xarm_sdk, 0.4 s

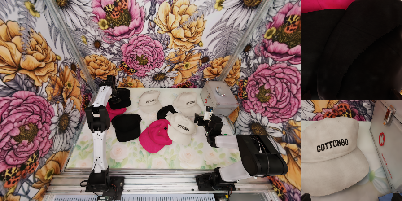R 396 -320 95, 94 -7 -34, -7 -100 3, 93. L 590 336 71, 42 5 -91, 85 34 41, 89. Camera -60 58 795, 64 -1 -76, -1 -100 0
right.set_servo_cartesian([395.7, -320.0, 94.6, 175.3, -69.9, 0.6])
right.set_gripper_position(850)
left.set_servo_cartesian([589.7, 335.8, 71.4, 155.9, 5.9, 109.4])
left.set_gripper_position(808)

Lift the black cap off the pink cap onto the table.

left.set_servo_cartesian([588.2, 335.5, 68.0, 156.9, 6.0, 109.6])
left.set_gripper_position(806)
